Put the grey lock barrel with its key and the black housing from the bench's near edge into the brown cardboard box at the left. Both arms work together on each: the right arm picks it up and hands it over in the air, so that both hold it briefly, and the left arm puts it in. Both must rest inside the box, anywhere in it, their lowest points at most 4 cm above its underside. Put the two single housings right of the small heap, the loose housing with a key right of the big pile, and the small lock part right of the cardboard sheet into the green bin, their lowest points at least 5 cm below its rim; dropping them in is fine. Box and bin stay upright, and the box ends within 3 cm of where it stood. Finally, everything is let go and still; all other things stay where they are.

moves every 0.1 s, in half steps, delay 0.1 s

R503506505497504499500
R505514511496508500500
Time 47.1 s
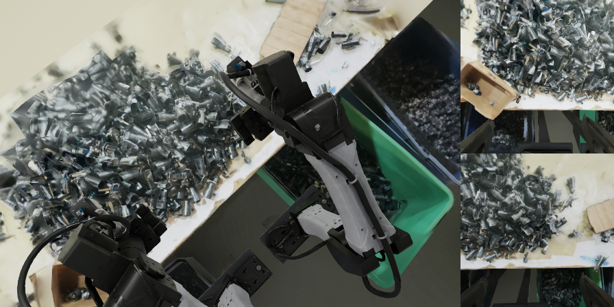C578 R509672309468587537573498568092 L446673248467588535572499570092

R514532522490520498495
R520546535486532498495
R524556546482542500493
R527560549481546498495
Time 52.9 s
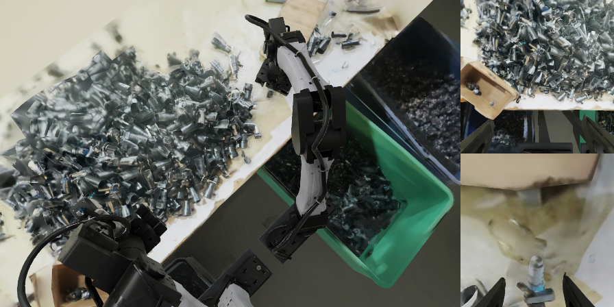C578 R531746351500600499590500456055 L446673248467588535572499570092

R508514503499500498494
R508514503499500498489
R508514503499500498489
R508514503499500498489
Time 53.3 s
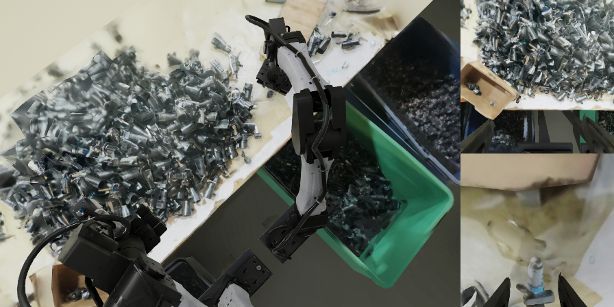C578 R531746351499600499590500455043 L446673248467588535572499570092

R508512503499500498489
R507512501499500498489
R507512501498498496489
R507512501498498496494
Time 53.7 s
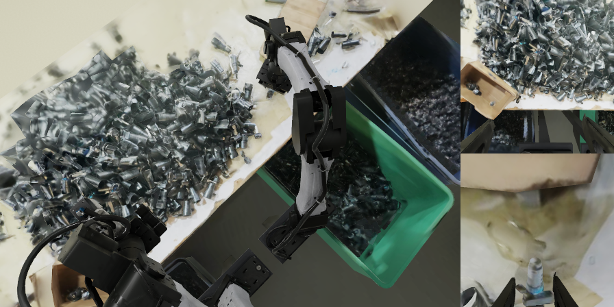C578 R531746351499600499590500455035 L446673248467588535572499570092

R507512501499500498494
R504504500499500498494
R504496500498500496504
R504496500
R504496503
R504496503
R504496503
R504496503
R504496503
R504496503
R505496504
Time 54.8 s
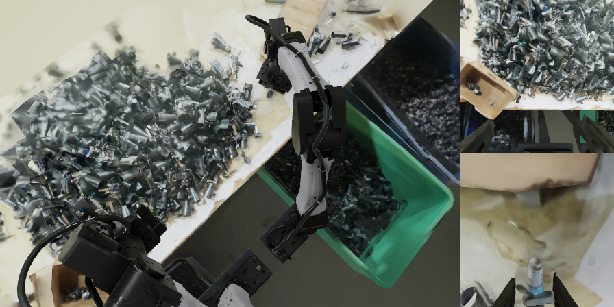C578 R532746350500600499590499456035 L446673248467588535572499570092

R501498506
R499498507
R497496508
R497498508
R497498508
R496484506502500504500 L504502503501500497500
R495470503500500504500 L507506505502502495500
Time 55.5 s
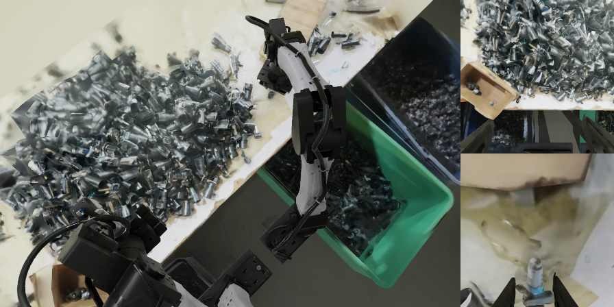C578 R532746350501600497590498456035 L446673248467588535572499570092

R491442500499502507500 L514512511505502488495
R488416504501502511500 L523518518506504481495
R484412508505504513500 L526520520507504478500
R476406501506506517500 L531524525511504474494
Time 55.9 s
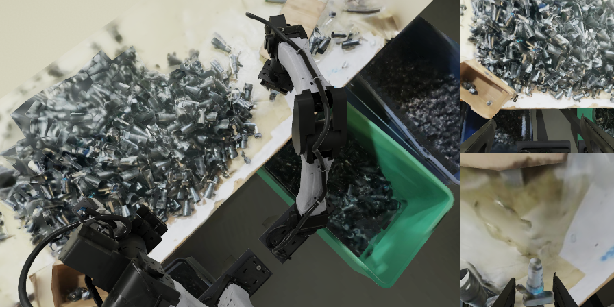C578 R533740347502600491590494456035 L448674248471589536572496569088

R469400489504508521500 L538528530514504470494
R469402487506508521500 L538524530514504470500
R455412478506510524500 L541524531513504469494
R447424462502510526500 L542524534513506469494
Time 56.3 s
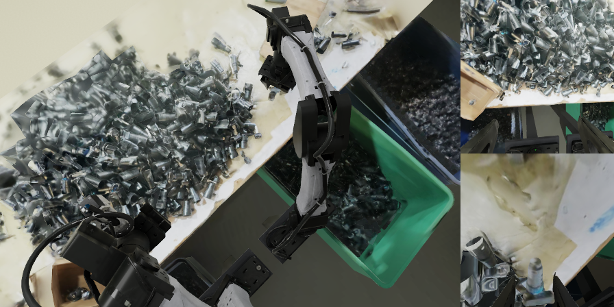C578 R530728342496599486588497453035 L452678251483590540572483568080

R445434454499512528500 L541524533513506469500
R437442443497510529500 L541522533513506469494
R431454427490510528500 L541522533513506469494
R428460420488510529500 L544522534513506469500
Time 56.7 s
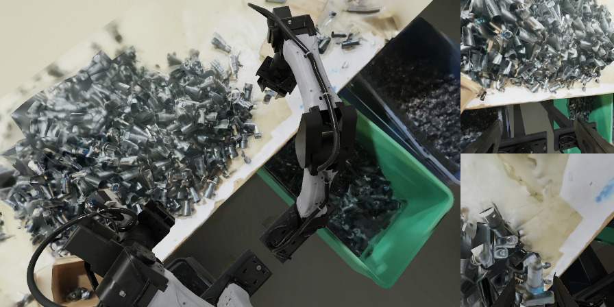C578 R525722336487598484586503450035 L456682254494590544571472565073

R444470443491508522500 L533514526512504476500
R446468442492510524500 L533512526512504476494
R444466434489510526500 L534514527513504473494
R435462421487510527500 L537518533514504470500
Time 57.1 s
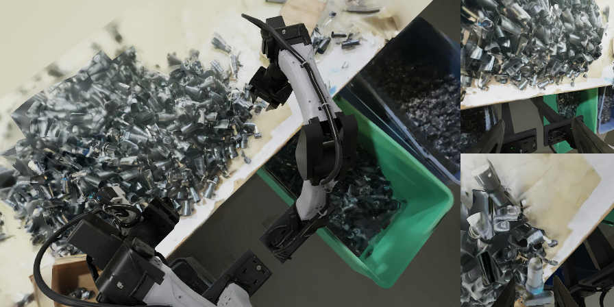C578 R519719327478595478584507446035 L460685257505588548568462562068

R446466442491508522500 L528512528511504478500
R445466441490510523500 L529510530511504478494
R443468433486510525500 L532512531512504476494
R436464418485512528500 L537518533514504470500
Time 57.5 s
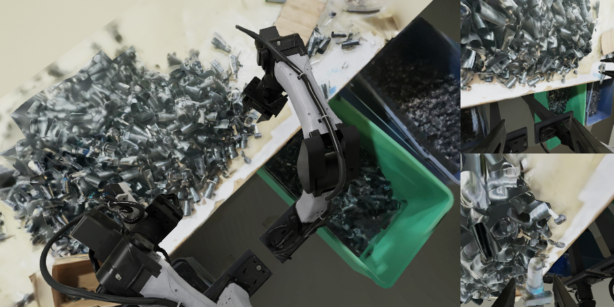C578 R511716316469591473581510442035 L465688260516585551565452559062

R448466439490510523500 L527512527512504476500
R447464442490510525500 L527508527513504477494
R444468434487510527500 L531510529515504477494
R435466421483510529500 L537514533515504472500
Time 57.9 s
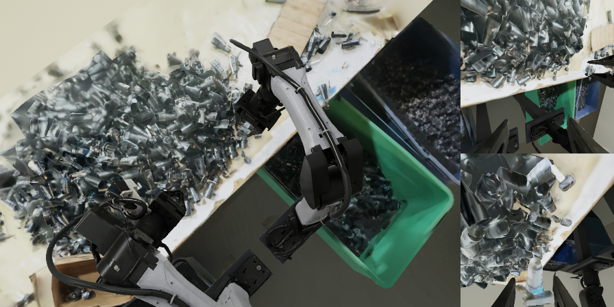C578 R506713308462587469578512439035 L468691263524581553561445557058

R447468444490510525500 L529508526510504477500
R447466444489510526500 L526506529510504479500
R445468436486512525500 L525510532510504479500
R437466422482510527500 L529516535510502477500
